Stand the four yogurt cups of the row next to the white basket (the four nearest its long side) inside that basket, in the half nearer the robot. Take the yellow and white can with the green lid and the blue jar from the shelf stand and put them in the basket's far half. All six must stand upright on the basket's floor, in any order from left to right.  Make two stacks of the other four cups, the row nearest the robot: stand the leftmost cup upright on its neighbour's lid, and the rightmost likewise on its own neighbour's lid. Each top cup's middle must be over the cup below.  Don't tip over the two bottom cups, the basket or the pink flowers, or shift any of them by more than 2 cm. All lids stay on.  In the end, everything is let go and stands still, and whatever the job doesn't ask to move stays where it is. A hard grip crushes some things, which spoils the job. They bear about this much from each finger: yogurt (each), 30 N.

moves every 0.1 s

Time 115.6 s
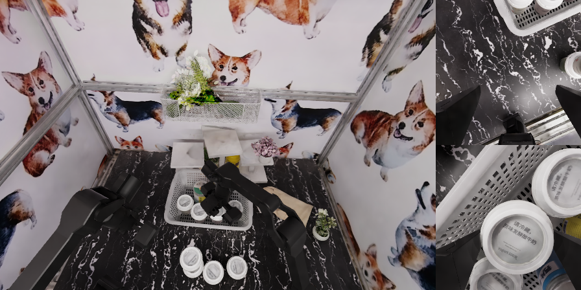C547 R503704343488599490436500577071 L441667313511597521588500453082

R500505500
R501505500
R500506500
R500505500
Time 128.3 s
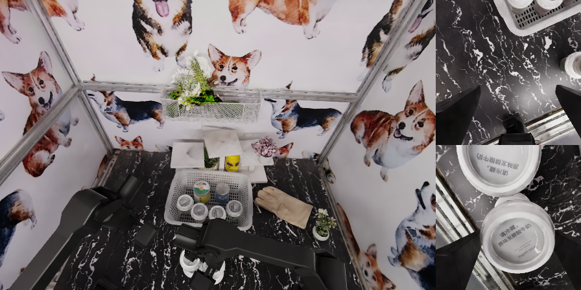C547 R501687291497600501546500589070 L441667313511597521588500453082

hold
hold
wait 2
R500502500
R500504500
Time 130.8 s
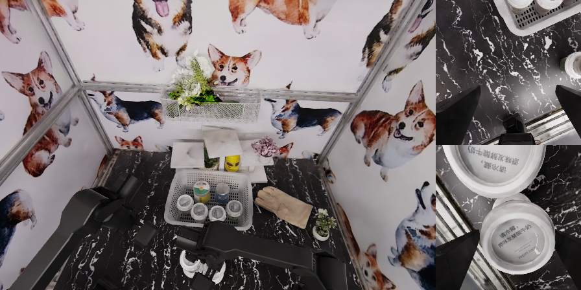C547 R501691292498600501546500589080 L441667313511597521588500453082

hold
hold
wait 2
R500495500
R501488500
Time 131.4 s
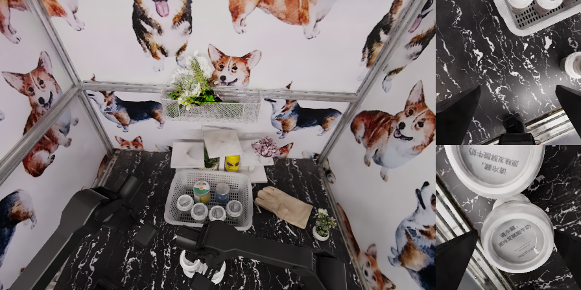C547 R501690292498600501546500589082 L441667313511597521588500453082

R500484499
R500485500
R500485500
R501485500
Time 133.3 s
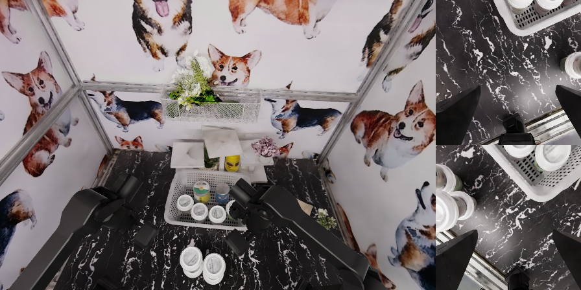C547 R531671312489599511575501566082 L441667313511597521588500453082

R555489514505518503500
R550491507505517503500
R544493502505515502500
R536496499504513502500
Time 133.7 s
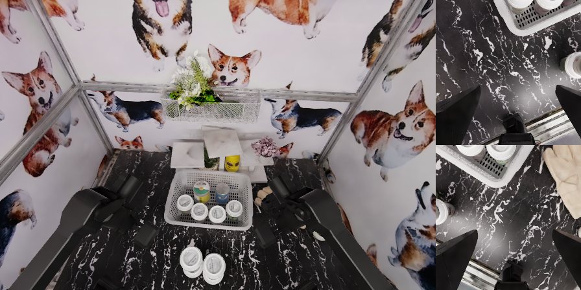C547 R550668314489597521588500547082 L441667313511597521588500453082

R526498497503509501500
R516499497502505500500
R506499499
hold
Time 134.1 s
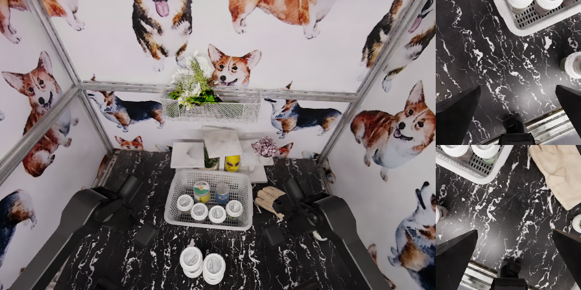C547 R556667313490597524591500541082 L441667313511597521588500453082

hold
hold
hold
hold
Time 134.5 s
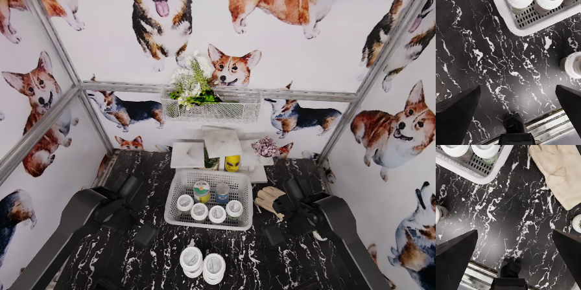C547 R556667313490597524591500541082 L441667313511597521588500453082

hold
hold
hold
hold
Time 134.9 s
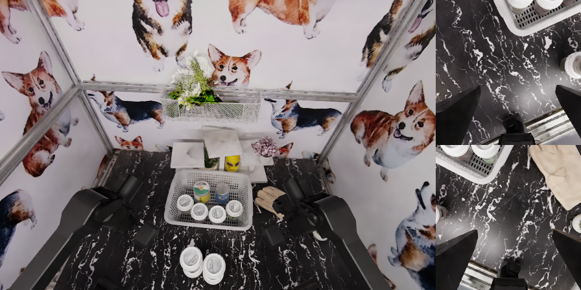C547 R556667313490597524591500541082 L441667313511597521588500453082

hold
hold
hold
hold
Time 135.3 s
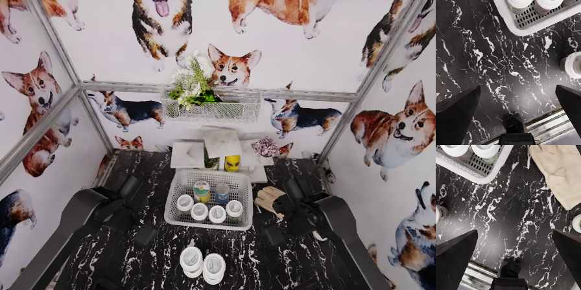C547 R556667313490597524591500541082 L441667313511597521588500453082

done
